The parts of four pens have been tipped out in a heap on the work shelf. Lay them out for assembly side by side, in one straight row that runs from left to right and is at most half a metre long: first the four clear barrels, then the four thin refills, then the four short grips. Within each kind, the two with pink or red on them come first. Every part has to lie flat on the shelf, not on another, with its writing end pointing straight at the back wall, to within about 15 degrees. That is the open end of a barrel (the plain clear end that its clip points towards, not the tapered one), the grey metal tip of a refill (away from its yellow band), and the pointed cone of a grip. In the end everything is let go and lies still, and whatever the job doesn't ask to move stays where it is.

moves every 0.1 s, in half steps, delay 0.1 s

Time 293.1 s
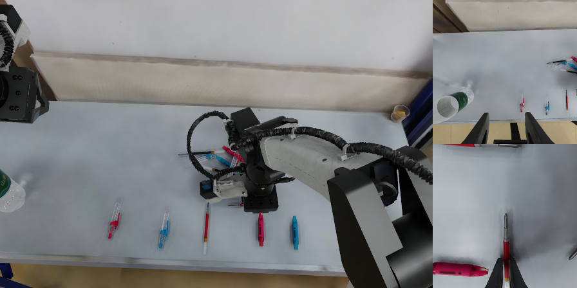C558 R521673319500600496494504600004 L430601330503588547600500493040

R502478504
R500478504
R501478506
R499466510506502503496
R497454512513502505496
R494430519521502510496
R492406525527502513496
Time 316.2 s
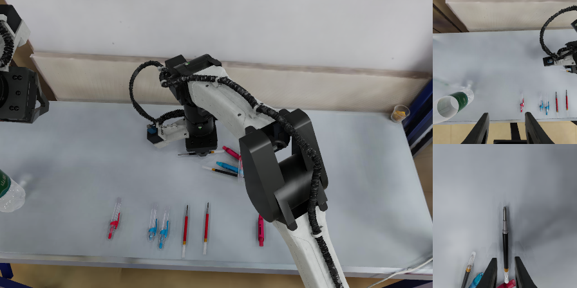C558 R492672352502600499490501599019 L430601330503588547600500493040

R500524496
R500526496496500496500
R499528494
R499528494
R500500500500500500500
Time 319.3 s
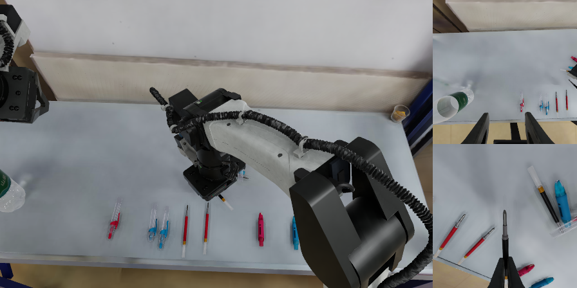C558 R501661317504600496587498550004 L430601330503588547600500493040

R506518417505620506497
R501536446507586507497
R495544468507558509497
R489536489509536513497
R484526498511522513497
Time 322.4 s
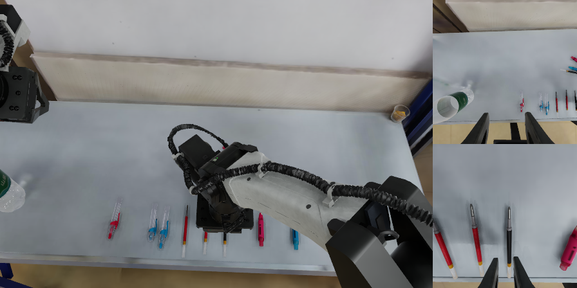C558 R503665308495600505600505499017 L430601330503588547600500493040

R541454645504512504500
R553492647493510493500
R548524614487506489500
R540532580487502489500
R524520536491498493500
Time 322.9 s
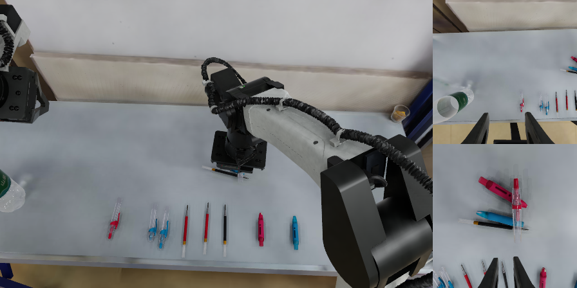C558 R512662337496600506599505487017 L430601330503588547600500493040

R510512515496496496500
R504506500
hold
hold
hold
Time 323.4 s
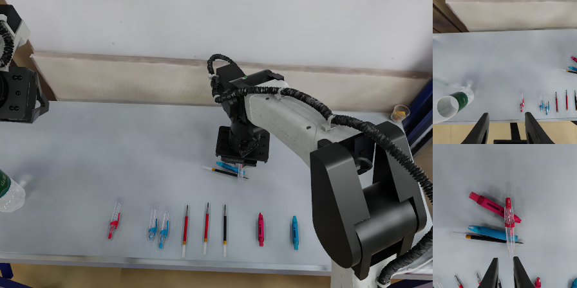C558 R513663339497600504599504488017 L430601330503588547600500493040

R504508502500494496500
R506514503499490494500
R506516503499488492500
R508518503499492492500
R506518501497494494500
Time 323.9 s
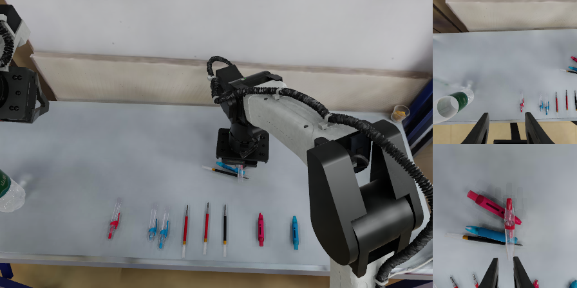C558 R513665339498600502600502493017 L430601330503588547600500493040

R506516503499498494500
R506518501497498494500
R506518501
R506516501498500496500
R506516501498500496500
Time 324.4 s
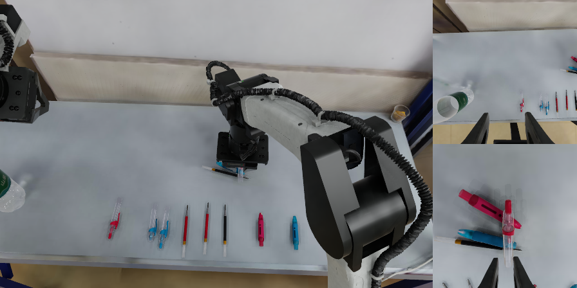C558 R513668338500600500600500494017 L430601330503588547600500493040

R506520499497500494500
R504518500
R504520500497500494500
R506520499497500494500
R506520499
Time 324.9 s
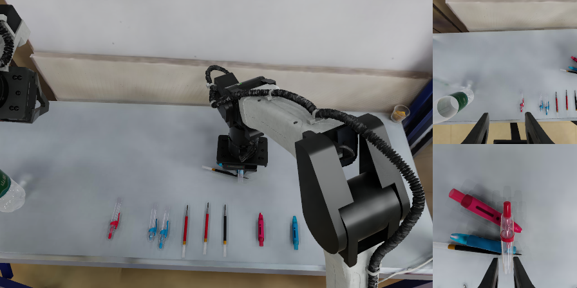C558 R514671338501600497600499494017 L430601330503588547600500493040

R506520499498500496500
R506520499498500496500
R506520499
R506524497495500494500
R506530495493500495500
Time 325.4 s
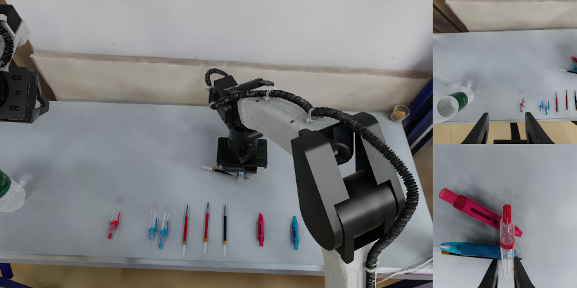C558 R514672338502600496600498494017 L430601330503588547600500493040

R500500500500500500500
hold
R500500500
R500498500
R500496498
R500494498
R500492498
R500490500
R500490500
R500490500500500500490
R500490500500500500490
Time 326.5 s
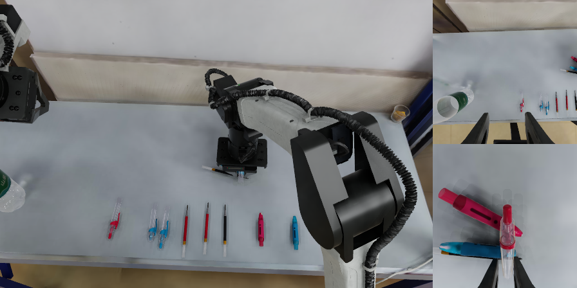C558 R514672337502600495600497495011 L430601330503588547600500493040

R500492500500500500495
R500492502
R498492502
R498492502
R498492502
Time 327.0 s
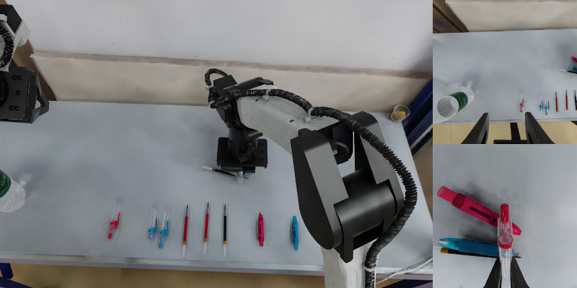C558 R514671337502600495600497495010 L430601330503588547600500493040

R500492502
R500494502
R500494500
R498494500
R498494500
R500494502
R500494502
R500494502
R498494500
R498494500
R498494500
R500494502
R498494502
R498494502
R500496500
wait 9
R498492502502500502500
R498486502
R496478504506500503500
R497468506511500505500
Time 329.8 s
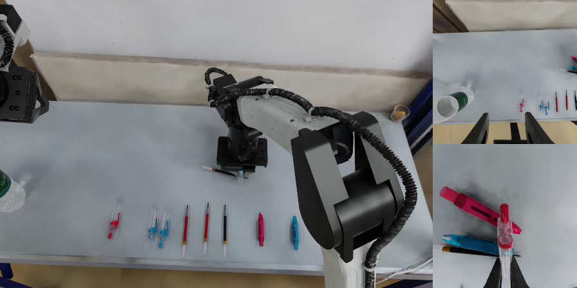C558 R514671337503600495600497495010 L430601330503588547600500493040

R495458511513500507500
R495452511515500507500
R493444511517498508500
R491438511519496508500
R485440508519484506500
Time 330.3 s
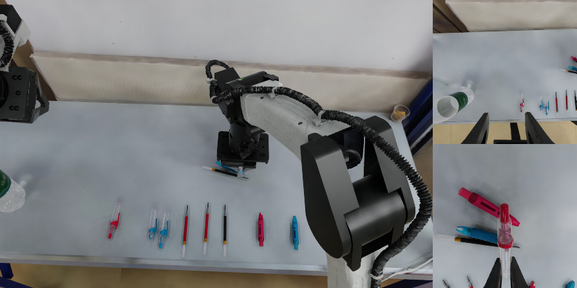C558 R513665339500600501600500495010 L430601330503588547600500493040

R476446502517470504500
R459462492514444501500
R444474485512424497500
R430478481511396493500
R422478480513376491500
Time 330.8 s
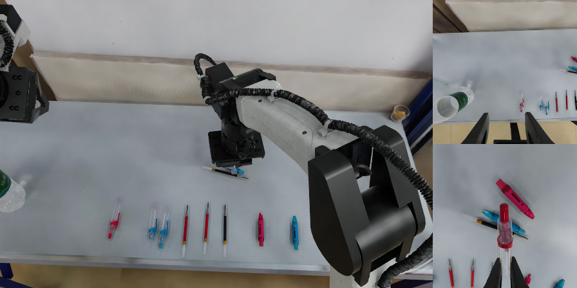C558 R506660336498600505596501527010 L430601330503588547600500493040

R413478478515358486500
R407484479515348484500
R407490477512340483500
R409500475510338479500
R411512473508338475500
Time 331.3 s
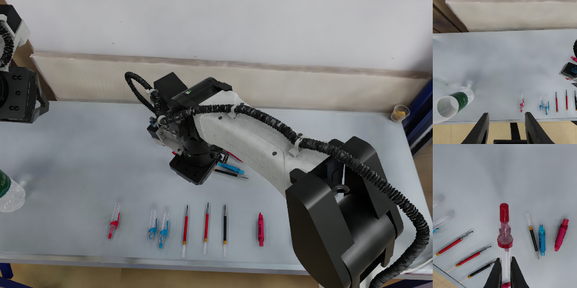C558 R488656329497599510537492593009 L430601330503588547600500493040

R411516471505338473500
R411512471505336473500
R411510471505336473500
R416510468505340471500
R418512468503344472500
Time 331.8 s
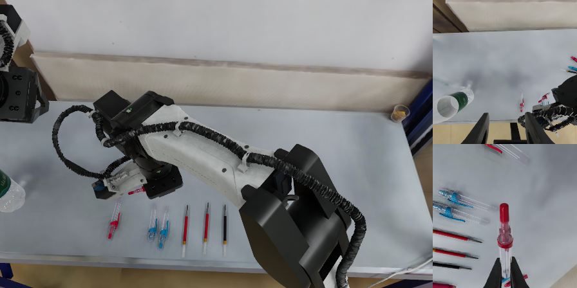C558 R471656323498599512449488585009 L430601330503588547600500493040

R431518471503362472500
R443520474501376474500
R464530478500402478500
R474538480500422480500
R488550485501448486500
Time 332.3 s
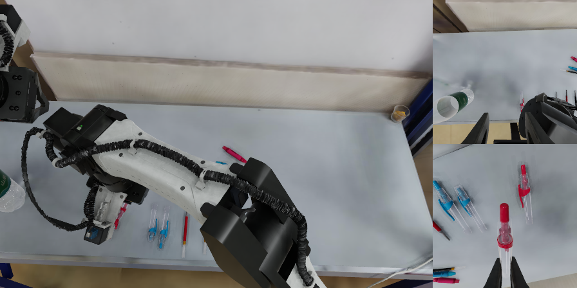C558 R458657318500599514402497521009 L430601330503588547600500493040

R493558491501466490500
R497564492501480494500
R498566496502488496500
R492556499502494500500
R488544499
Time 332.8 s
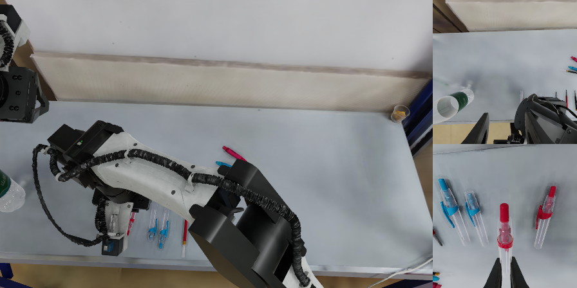C558 R459665316503599513400502508009 L430601330503588547600500493040

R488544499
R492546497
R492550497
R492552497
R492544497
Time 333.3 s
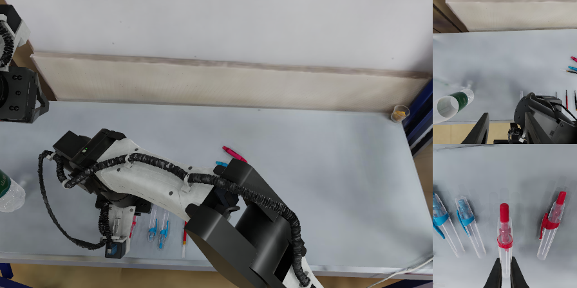C558 R459669316502599513400501508009 L430601330503588547600500493040

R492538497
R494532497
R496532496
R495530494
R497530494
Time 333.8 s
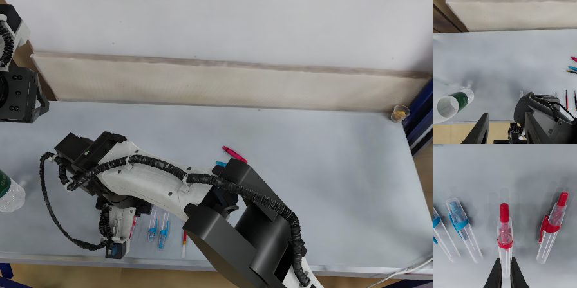C558 R458670317501599514400499508009 L430601330503588547600500493040

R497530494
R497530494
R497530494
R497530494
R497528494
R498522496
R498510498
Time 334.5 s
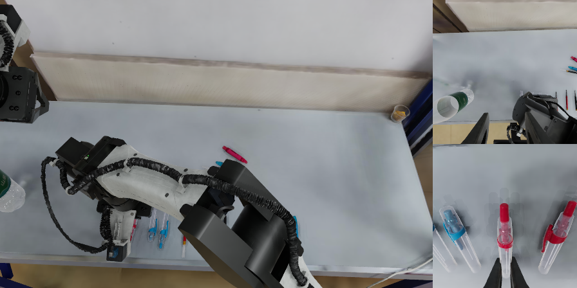C558 R458673316502599514400501507010 L430601330503588547600500493040

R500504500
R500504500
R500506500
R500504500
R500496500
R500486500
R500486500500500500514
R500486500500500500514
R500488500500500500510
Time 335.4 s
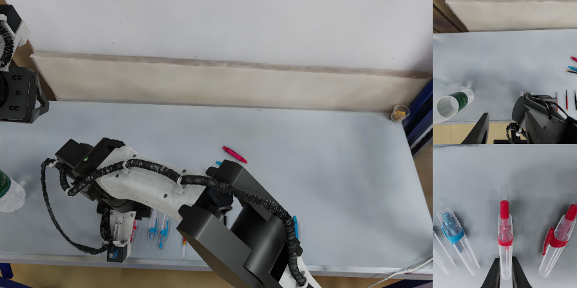C558 R458673316502599514400501507018 L430601330503588547600500493040

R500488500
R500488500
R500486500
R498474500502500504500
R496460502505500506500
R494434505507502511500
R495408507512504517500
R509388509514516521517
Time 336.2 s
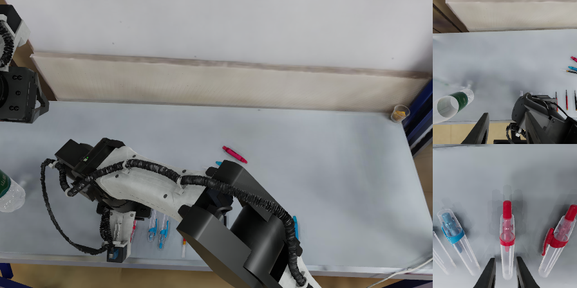C558 R458672316501599515400500507023 L430601330503588547600500493040

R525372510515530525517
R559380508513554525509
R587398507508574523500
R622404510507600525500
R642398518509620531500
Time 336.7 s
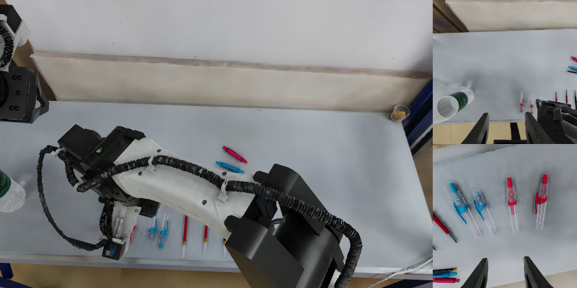C558 R467656315496598521406489531039 L430601330503588547600500493040

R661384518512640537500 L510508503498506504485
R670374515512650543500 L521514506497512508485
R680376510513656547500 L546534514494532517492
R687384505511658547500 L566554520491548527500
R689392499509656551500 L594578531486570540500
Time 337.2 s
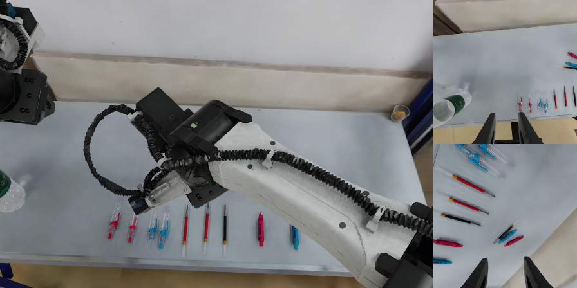C558 R499635319496595532466469589039 L437604330507590544598503480026

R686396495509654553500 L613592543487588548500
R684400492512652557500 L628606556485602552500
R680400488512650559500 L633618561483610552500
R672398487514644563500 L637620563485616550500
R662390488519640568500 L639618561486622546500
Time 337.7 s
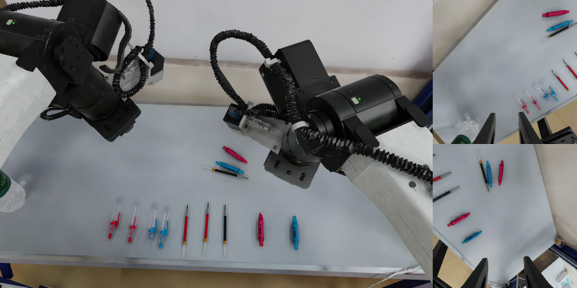C558 R538618321505592539560466572039 L465624337506596526561516423026

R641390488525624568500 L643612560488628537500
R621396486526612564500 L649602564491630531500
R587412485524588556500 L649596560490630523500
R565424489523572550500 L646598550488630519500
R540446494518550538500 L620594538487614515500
